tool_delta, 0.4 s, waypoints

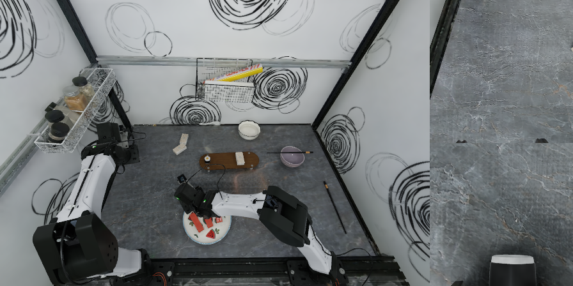R -108 777 335, -38 77 51, 80 0 60, 54. L -335 606 432, -14 82 56, 97 0 25, 49. Camera 800, 1 77 64, 100 -1 0

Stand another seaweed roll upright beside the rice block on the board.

R502504509500501500501 L500500500500500500499
